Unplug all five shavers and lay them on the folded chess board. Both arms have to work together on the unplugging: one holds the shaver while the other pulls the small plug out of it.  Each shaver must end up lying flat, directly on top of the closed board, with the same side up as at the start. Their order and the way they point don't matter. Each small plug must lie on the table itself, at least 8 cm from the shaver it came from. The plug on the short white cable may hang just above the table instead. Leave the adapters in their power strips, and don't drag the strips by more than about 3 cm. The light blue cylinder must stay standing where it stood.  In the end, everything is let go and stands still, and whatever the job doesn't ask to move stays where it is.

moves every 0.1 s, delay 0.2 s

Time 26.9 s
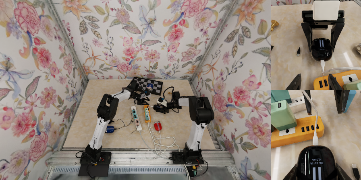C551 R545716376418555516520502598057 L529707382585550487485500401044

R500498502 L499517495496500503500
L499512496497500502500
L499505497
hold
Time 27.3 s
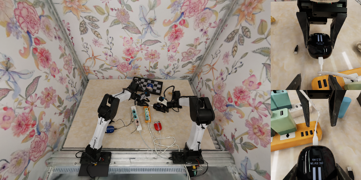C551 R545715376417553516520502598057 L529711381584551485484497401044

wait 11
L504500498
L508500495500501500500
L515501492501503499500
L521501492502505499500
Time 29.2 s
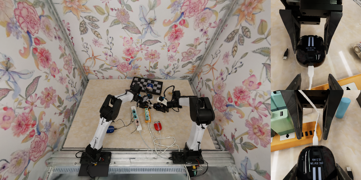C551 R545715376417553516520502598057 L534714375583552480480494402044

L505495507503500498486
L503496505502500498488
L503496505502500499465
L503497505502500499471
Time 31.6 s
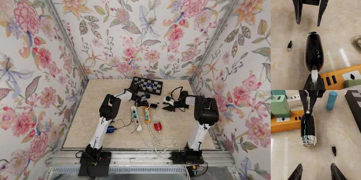C551 R558714378418553523523495597053 L529715379582554482481495402008

R466510494498493504500 L501497501
R458513495497493505500 L500498501
R457516496497495505500 L500498501
R465517497496497504500 L500498501
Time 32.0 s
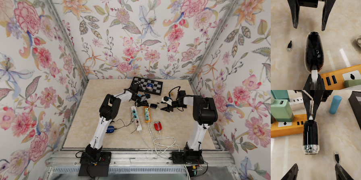C551 R550713378417552519518493598061 L529715379582554482481495402008

R471516498495499503500 L500498500
R481514500496500503500
R487514499496501502500
R493514498496501501500
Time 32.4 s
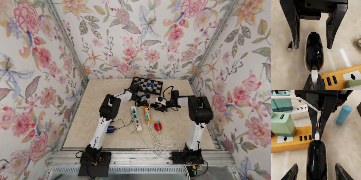C551 R540714378415550516515494599061 L529715379582554482481496402008

R496515495496500501500
R497515494496500500493
R498516494496500500493
R498516493495500500486
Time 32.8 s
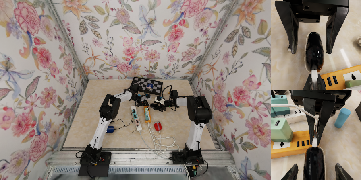C551 R539714379414549517516493598058 L530715379582554482481496402008

R498516493496499500490
R498514494496499500484 L500498500
R499509496498499500489 L500497500
R499503498500500500485 L500497500
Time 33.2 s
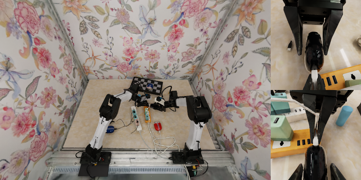C551 R539717378414549515516497599040 L529715379582554482481496402008

R499500498500500500491 L501497501
R500500498499500500493 L501497501
R500500498499500500493 L501497501
R505500498499500499493 L501496501
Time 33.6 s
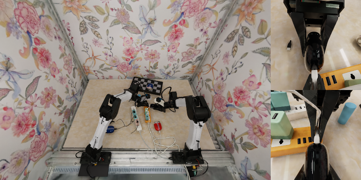C551 R539718378414549516516496599033 L529716379582554482481495402008

R510499497 L500495501
R522499495498500498490 L500493501
R532498493498499497490 L500490502
R543497493498500495490 L498488504
R551497495499501493490 L493487507
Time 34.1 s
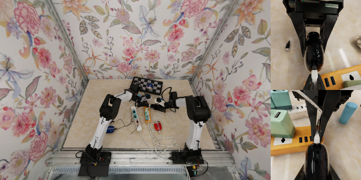C551 R540718376414549513514497599033 L531715377582554480479495402008

R553499497500503492490 L487488510500497501492
R551500499501503491504 L483489512500496502492
R530495499503499494490 L491491506
R514492500504497496493 L498493499
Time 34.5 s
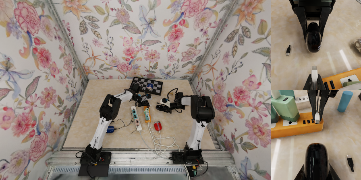C551 R556719375417553515519501598033 L529713380583553482482496402008

R508492501503497498493 L500495497
R506493502503498498493 L500496497
R505493505503499499490 L500496498
R505493505503500499490 L500496498
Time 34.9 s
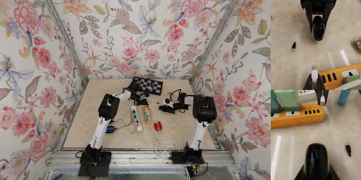C551 R557719373417555513515500599033 L528712381583553483482496402008

R505493506503500499490 L500496498
R505493506503500499490 L500497498
R505494506503501499490 L501498499
R504495504
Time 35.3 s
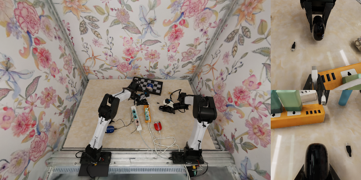C551 R558718374417555513514499599033 L528711380583553482482495402008

R502497502
R501497501 L499503501
R500496501 L499503501
R500497501 L499502501
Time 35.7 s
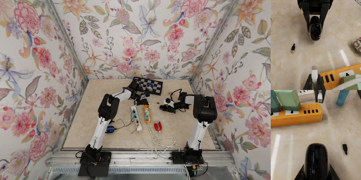C551 R559718374418555513515498599033 L528710380583553482481496402008

R500497501 L499502501
hold
hold
hold
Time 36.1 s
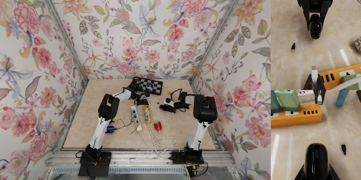C551 R559717375418555514515497599033 L528711380582554482482496402008

hold
R500500500503500498490 L503503498499501500492
R500501500506500496490 L507505496
R500501500513500492490 L512508493499503500492
R500502501518500488490 L517512490499504500492
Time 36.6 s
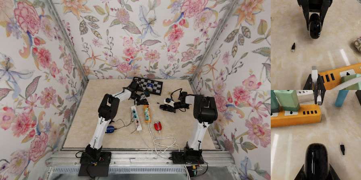C551 R559717375419556516515494599033 L528710380582554483482496402008

R500504503523501486490 L516513492499504500492
R499505507526502484490 L512517493498503501492
R500507511528503484490 L506520496497501502492
R502507514528504484490 L501523498496501502492
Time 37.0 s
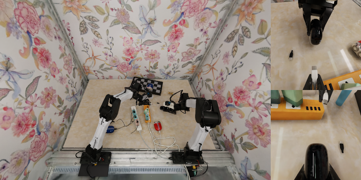C551 R559717372425561526513475596033 L533708378582553481477499403008

R503505517526504487504 L500523498496500502492
R503503518524505489490 L500522498496500502492
R502500518519504492493 L499522497495500502516
R502498516515503494493 L499522497495500502516
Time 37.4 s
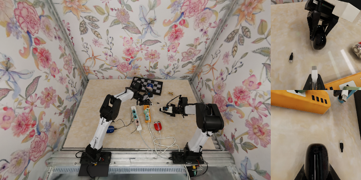C551 R559721372435563541510453588033 L534708378582553480477500403008

R501497514510503496500 L490514500496500502513
R501497510507502497506 L482502503497500501500
R499498506504501499514 L466474503
R499498504502501499510 L453453504
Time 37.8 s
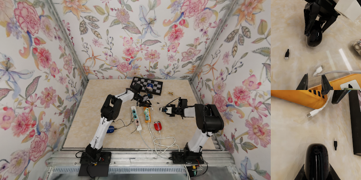C551 R560721374438562549510444582033 L533713377581555478477496403023

R499499500497501500521 L457433492
R499500496491501501514 L469415477502502496500
R499500492482501503525 L489424467503503495500
R499501488474501505517 L500447463500504496500
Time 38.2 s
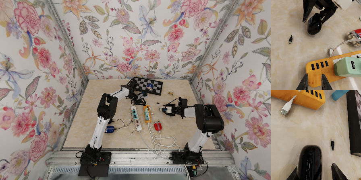C551 R560719375438561549510444582057 L519704380580557481481494402023

R499500485467501506517 L502476472497503498500
R497502479461501508508 L501493482495502499500
R497506476459501509500 L498496488496501500500
R497511473458501510500 L498493491497500499500
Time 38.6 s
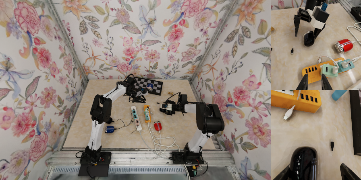C551 R560715376437568537512461591081 L520691372581555480477498403023

R497513472464501509500 L498493492497500499500
R496510475471501507500 L498493492497500499500
R496508479480501506500 L498491494
R497507485486501504500 L499490495
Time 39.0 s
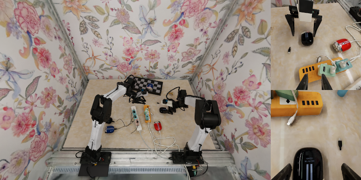C551 R560716373433572518514489598081 L519693372580555479477496403023

R497508489489500504500 L500490497
R498508492491500503500 L500493498
R498507493492500503500 L500497500
R499506494494500502500
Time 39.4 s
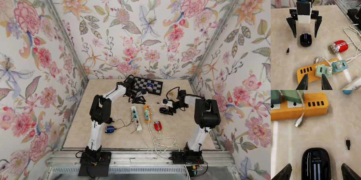C551 R559716371432572513515496599081 L519690370581554478477496403023

R499503496497500502500
hold
hold
hold
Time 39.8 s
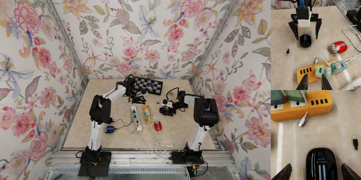C551 R559717369430571509515502599081 L519689370581554478477495403023

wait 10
L500502500
L500502500
L500502500
L500502500
L500502500
R501504502500499499500 L500502500
R501508503500498498500 L500502500
R502514504500498498500 L500502500
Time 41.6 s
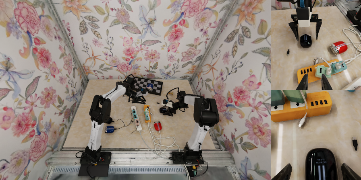C551 R559718369430571509515502599081 L519689370581554478477496403023

R502517504500497497500 L500502500
R502515503501498497500 L500502500
R502511503501498497500 L500502500
R502506501502499497500 L500502500
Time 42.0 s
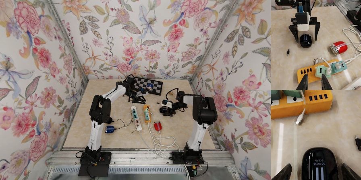C551 R559722370430571507513503599081 L519689370581554478477496403023

R502504500501499498500 L500502501
R501503500501499498493 L500502501
R501504499500499498493
R501504499500499498469
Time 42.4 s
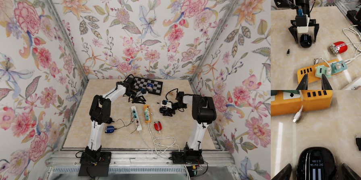C551 R559723371430571508513502599079 L519689370581554478477496403023

R501503498500499498473
R501502499500499498486
R501502499500499498492
R502493499500500498492
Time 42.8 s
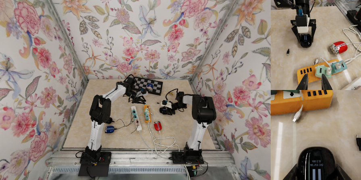C551 R559723371430571508512501599057 L519690370581554478477495403023

R502483499500500498492
R502468499
R501453499
R499450500
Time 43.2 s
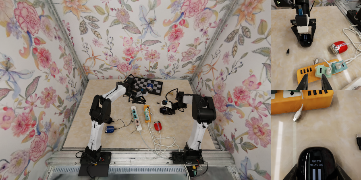C551 R560723371432573506512503599057 L519690370581554478477495403023

R498456499
R497472496
R497483494
R497486496
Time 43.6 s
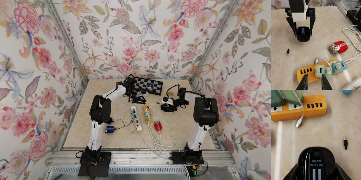C551 R560712372433573508512501599057 L519690370581554478477495403023

R497486499
R498486500
R498486500
R498486501
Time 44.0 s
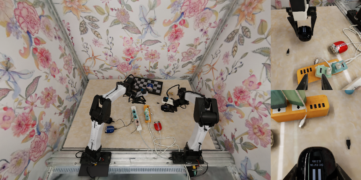C551 R560712371433574506512503599057 L519690370581554478477495403023

R497488501
R498492502
R498497500
R498500500
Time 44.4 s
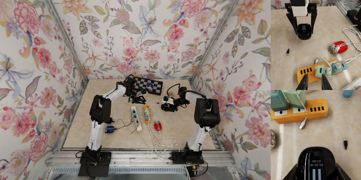C551 R560709371433574508512501599057 L519690370581554478477495403023

R498500500
hold
hold
hold
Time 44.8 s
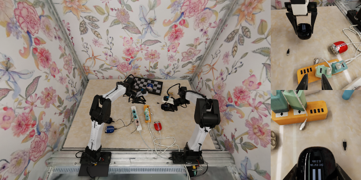C551 R560708371432573508512501599057 L519690370581554478477495403023

hold
hold
R500502500
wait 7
R501500507499504499490 L492499496
R502499514499509499490 L483499491501500500500
R504496532499519499490 L464499480503499500500
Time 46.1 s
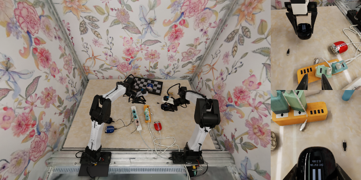C551 R560708371431572508513501599057 L519690370581554478477495403023

R507494548500529498490 L445495470505498500500
R508491562500537496490 L432486467509496499500
R508491571500541494490 L430484467512495498500
R507490577499545494490 L431494463512494500516
